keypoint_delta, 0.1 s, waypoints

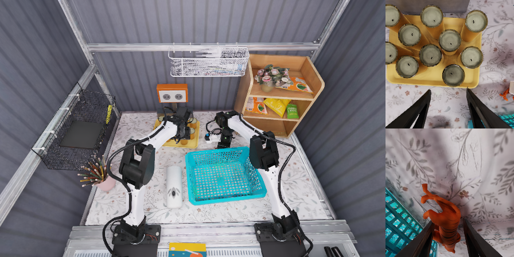R 166 858 537, -5 99 -16, 32 17 93, 51. L -73 772 581, 2 90 44, 100 -1 -2, 60. Camera 873, -1 77 63, 100 1 0

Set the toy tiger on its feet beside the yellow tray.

R501499501506503517494496483 L500501500495500500504499501
